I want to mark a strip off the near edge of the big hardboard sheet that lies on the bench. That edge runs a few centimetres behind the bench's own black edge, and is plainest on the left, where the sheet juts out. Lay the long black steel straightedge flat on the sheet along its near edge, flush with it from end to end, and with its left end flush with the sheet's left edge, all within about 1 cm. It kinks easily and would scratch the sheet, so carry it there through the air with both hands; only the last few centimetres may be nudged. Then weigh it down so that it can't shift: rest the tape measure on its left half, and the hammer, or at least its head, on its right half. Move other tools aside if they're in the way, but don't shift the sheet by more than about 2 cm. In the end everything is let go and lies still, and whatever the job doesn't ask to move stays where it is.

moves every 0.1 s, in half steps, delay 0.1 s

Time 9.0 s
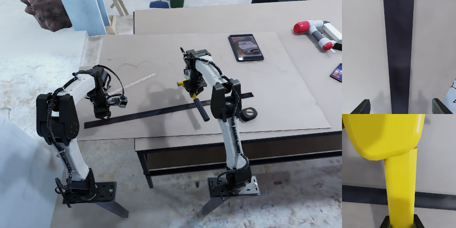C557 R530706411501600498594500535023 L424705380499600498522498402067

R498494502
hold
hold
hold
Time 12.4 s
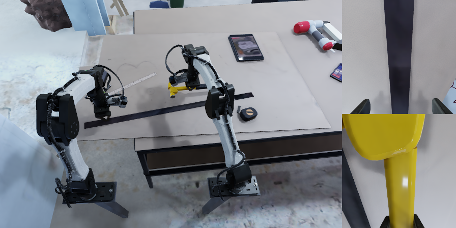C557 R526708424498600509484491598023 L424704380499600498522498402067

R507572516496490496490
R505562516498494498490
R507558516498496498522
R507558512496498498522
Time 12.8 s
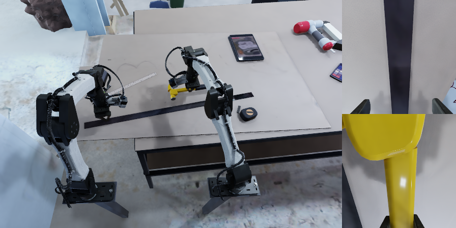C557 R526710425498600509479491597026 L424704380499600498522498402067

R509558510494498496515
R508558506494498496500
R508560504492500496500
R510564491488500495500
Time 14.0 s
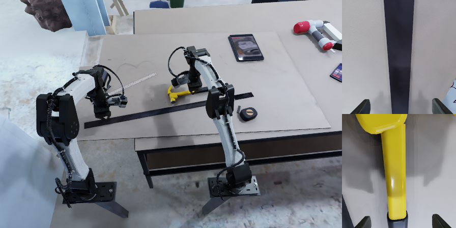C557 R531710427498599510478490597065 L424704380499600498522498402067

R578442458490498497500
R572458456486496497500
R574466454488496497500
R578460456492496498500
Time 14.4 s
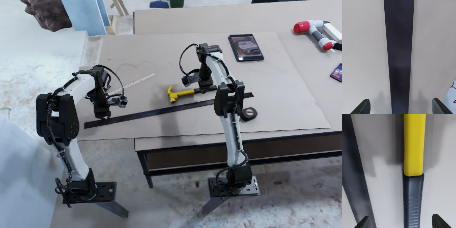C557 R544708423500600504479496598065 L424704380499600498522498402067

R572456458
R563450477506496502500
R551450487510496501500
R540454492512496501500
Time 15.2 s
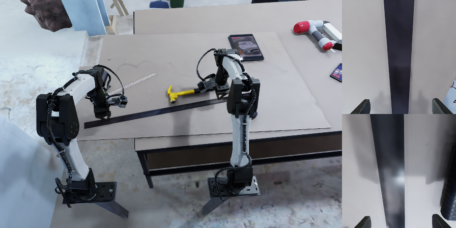C557 R563709415501600496479504598065 L424704380499600498522498402067

R514452493510498501500
R514452491508500500500
R514452493508500500500
R514454493508500500500
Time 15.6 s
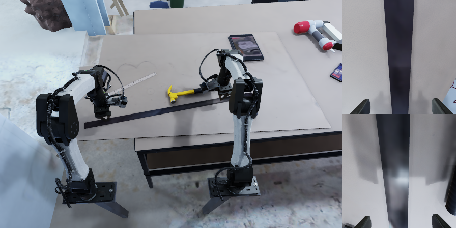C557 R566710415501600496478504598065 L424704380499600498522498402067

R510454493508498500500
R506454494508498500500
R502452496510498499500
R500452496510500499500
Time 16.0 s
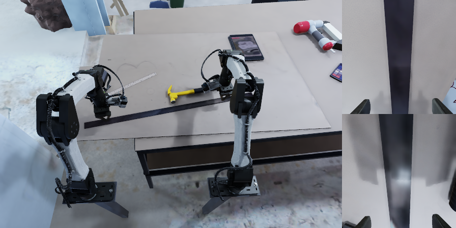C557 R567710414501600495478505597065 L424704380499600498522498402067

R500452496508500500500
R500450498508500500500
R498456496508500500500
R500468494
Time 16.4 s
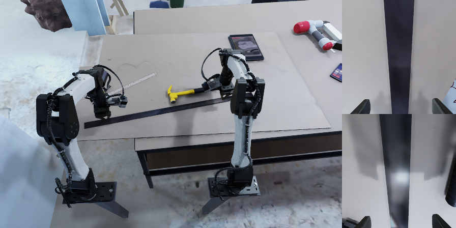C557 R567708414501600497478503597065 L424704380499600498522498402067

R500484492
R498502492
R498514492494500500500
R498514492494500500500
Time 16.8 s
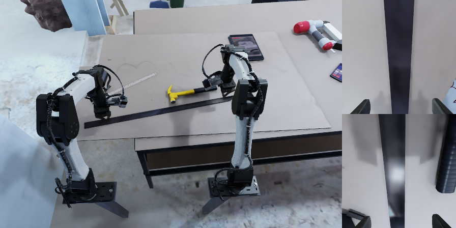C557 R567702415501600502478498597065 L424704380499600498522498402067

R498514492494500500500
R498512494
R500510496
R500510498
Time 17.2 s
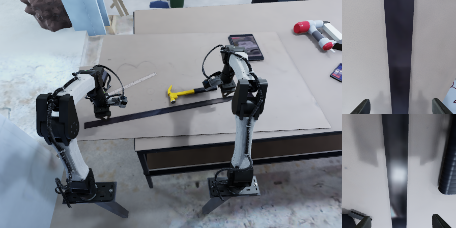C557 R567702414501600501478499598065 L424704380499600498522498402067

R500510500
R500510500
R498510500
R500532500 L502522502
R500554500 L502544502
R502572502 L500562502
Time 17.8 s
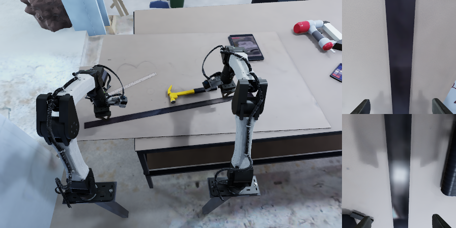C557 R567704413501600499478501597065 L424705381500600500522500402067

R501568516 L500576492
R499558526510500499500 L499578488492500500500
R500540530512500501500 L499570488492500500500
R499534528510500501500 L499564486492500500500
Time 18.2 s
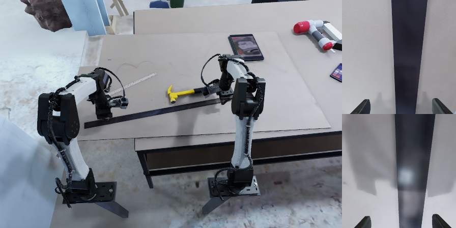C557 R567714410501600495478505597065 L424710382500600502522502402067

R501530524510500499500 L499558486492500500500
R501530520508500500500 L499558484490500501500
R501526518508500500500 L499554480488500501500
R501524520508500500500 L499552478488500501500
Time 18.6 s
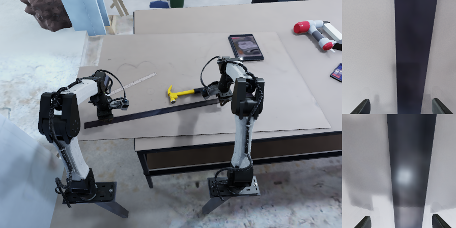C557 R567718411501600496478504597065 L424714383500600504522504403067

R501522520508500502500 L499552476488500501500
R501526518506500500500 L499554476488500501500
R501522516506500500500 L499552476486500501500
R501520514 L499548474486500501500
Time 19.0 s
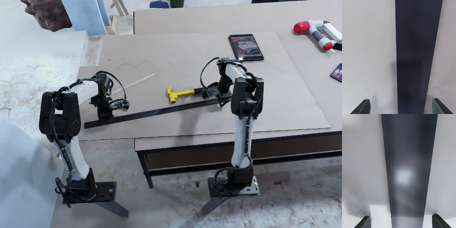C557 R567720412501600497478503597065 L424716384500600504522504403067

R501522514 L499544474488500501500
R501522514 L499542474488500501500
R501524514 L499540474488500501500
R501524514506500500495 L499538474488500501495
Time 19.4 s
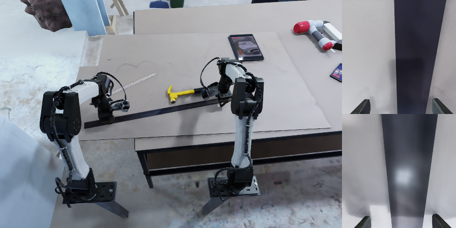C557 R567720412501600497478503597065 L424717384500600504522504403067

R501524514506500500495 L499538474486500501495
R501524512506500500494 L499538472486500501494
R501522510504502500494 L499532476488500501494
R500522508504502500494 L499520484492500500494
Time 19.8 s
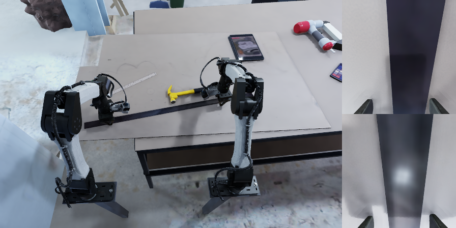C557 R567720412501600498478502597058 L424720382500600502522502402060

R502522506502502500494 L499520486494500500494
R502522504502502500494 L497518488494500500494
R502522502500502500494 L497518490494500502494
R502522500500502500494 L497518490496500502494
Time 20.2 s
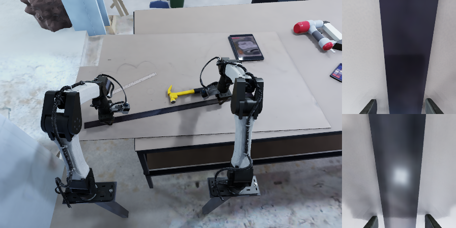C557 R567720413501600500478500597049 L424720381500600500522500402051

R502522500498502500494 L498518492496500502494
R502522500500502500494 L496518494496500502494
R502522500500502500494 L496518492496500502494
R504522500498502500494 L498518492496500502494
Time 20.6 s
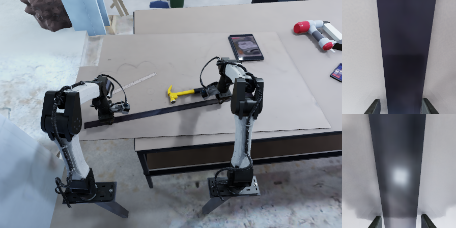C557 R567720413501600500478500597041 L424720381500600500522500402044

R502522500498500500494 L498518494496500502494
R502520500500500500494 L498518494496500502494
R502520500500502500494 L496518494496500502494
R502522500498502500494 L496518494496500502494
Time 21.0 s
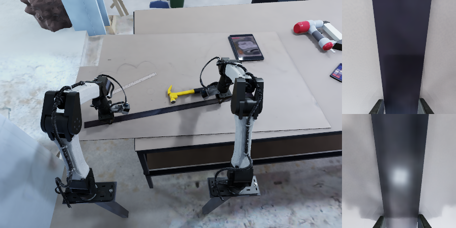C557 R567720413501600500478500597034 L424720381500600500522500402037

R502520500498502500495 L496518494496500502494
R502520500498500500495 L498518492496500502495
R502520500498500500507 L498518492496500502495
R502520500 L498518492496500502507
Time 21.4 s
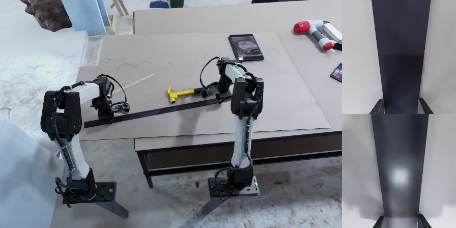C557 R567720413501600500478500597034 L424720381500600500522500402036

R502520500 L496518492
R502520500 L496518492
R502520500 L496518492
R502520500 L498518492
R502520500 L498518492
R502520500 L498518492
R502520500 L496518492
R502520500 L496518492
R502520500 L496518492
R502520500 L498518492
R502520500 L498518492
R502520500 L498518492
R500510500498502500504 L498504498496500502504
R498498500 L500492502
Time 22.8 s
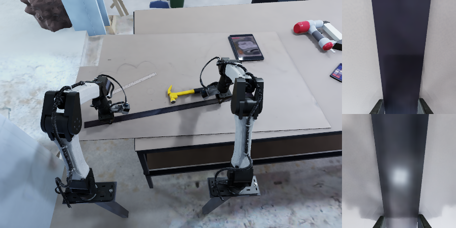C557 R567720413501600500478500597034 L424720381500600500522500402036

R498484500 L500476502
R500468500 L500462504
R500442500 L500436502
R500416500 L500410502
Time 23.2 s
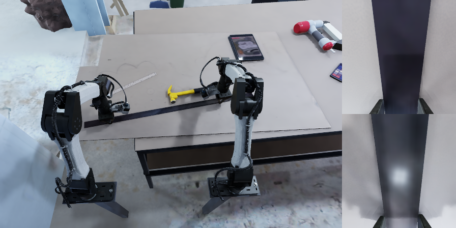C557 R567720413501600499478501597034 L424719381500600499522499402036

R498420502 L500416504
R498436502 L500430500
R498454498 L500446494
R498458498 L500450494
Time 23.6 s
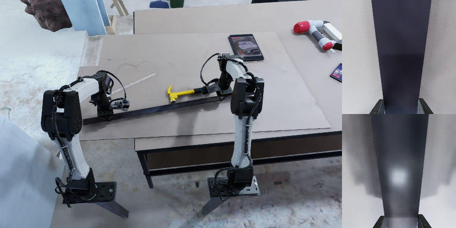C557 R567715413501600497478503598034 L424715382500600497521497402036

R496458504 L500450498
R496462506506500502500 L498450502
R496470506506500502500 L498452502
R498478506506500502500 L498462502
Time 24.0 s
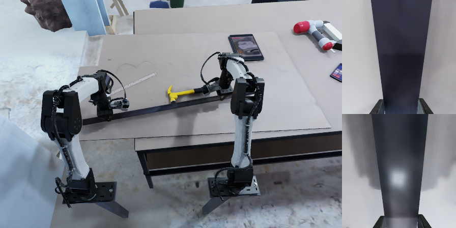C557 R567712413501600496478504598034 L424713381500600496521496402036

R500482506506500500500 L500474502
R502482506506500500500 L502488506
R502482506506502498500 L504496508
R502486506506502498500 L504500508
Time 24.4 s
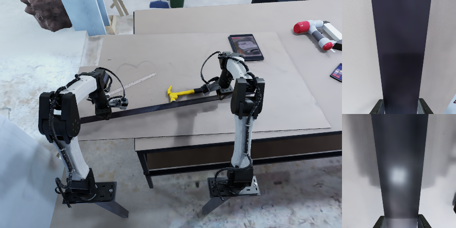C557 R566711413499600497478503597034 L423709381499600497522498402036

R502490504 L504502508
R502494504 L504504506
R502498504 L502504504
R500502504 L502506502
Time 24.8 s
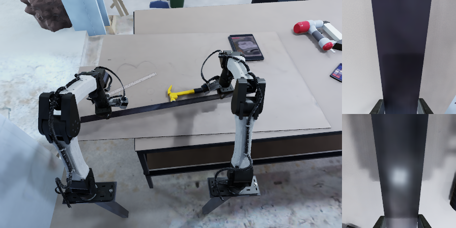C557 R567709413500600498478502598034 L424708381499600498522499402036

R500504504 L502506502
R500504504 L502504502
R500504504 L502504502
R500504502 L502504502
R500504502 L502504502
R500504502 L502504502
R500506500 L502504500
R500506500 L502504498
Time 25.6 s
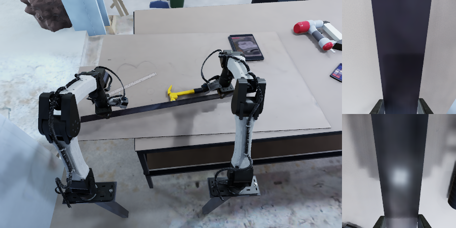C557 R567709413500600499478501598034 L424708382499600499522500402036

R502504500 L502504498
L502504498
L502504498
R495484490 L498486492498502498500
R491464480 L491466486
R480458455500504500500 L477458473498506498500
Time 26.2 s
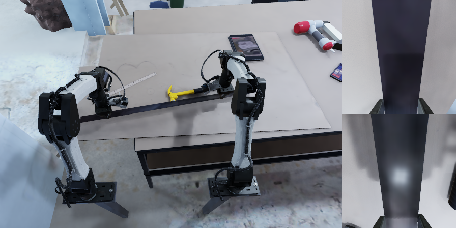C557 R567709413500600499479501598034 L424708382499600499521500402036

R470456431498508502500 L464454460498508500500
R460462418498508502500 L453454446496508500500
R452476418498506502500 L447466441496508500500
R452492416496506502500 L447482437496508500500
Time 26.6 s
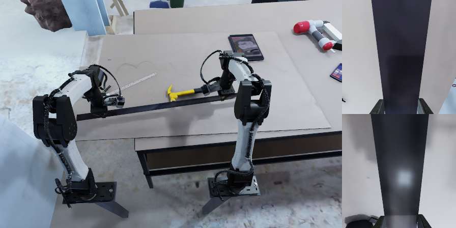C557 R564702403502600501483499599034 L420702379500600501516501401036

R452504416496506502500 L448492435494506500500
R461504438496504502500 L459494446494504500500
R461504440498504502500 L461494450496506500500
R459504438498504504500 L459496448498506500500
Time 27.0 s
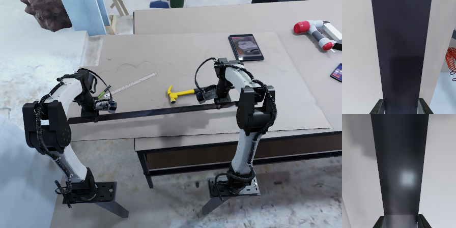C557 R558701391502600500488501599034 L413701373500600500512500401036

R454506422498506504500 L455500440496506500500
R461502442 L461498452
R463510446502504502500 L462506458500506500500
R461522444500504502500 L462518454500506500500
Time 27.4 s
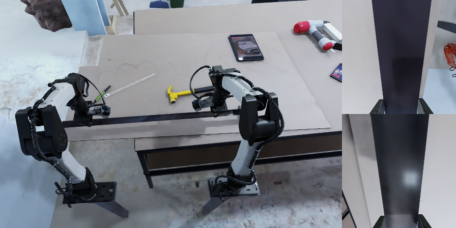C557 R553701379502600499491501600034 L407701367500600499509499400036

R456532430500506502500 L457528446498506500500
R465524450 L466520458
R475536473 L477532473
R482546493 L485542481
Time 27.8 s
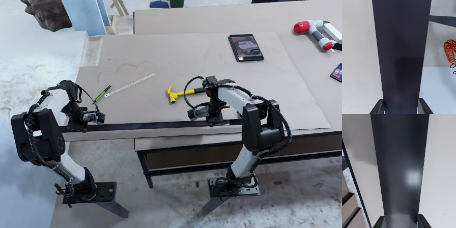C557 R548705368502600499495501600034 L402705361500600499505499400036

R484554495 L489552481498500500500
R486548497 L489546483
R486542503 L491542486
R488538503 L493542486
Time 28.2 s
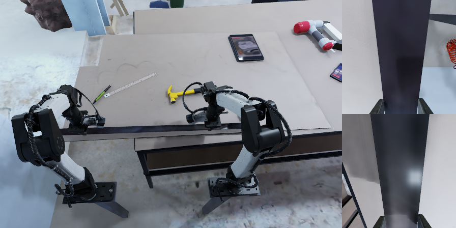C557 R547711367502600501495499600034 L401710360500600501505501400036

R490538501 L493542484
R490538501494498502500 L493542482492500498500
R490538501492498502500 L493540478492498500500
R490540499492498502500 L493540476492498500500
